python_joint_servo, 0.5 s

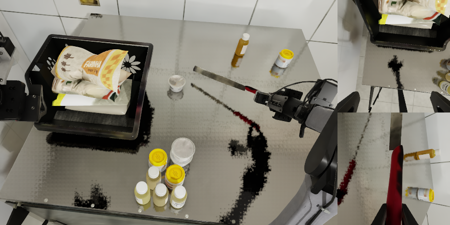R joints -30 115 70 2 -36 -97, 486 -396 90, 81 21 -55, 59 -24 77, 19. L joints 13 76 98 -85 6 12, 269 277 308, 44 1 -90, 0 -100 -1, 92. Camera -18 -3 702, 58 -5 -81, -2 -100 5
right.servo_j([-0.528, 2.007, 1.228, 0.037, -0.625, -1.697])
right.gripper.move(0.019)
left.servo_j([0.226, 1.334, 1.706, -1.488, 0.098, 0.203])
left.gripper.move(0.092)

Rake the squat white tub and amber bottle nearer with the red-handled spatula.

right.servo_j([-0.646, 2.047, 1.331, 0.124, -0.426, -1.488])
right.gripper.move(0.000)
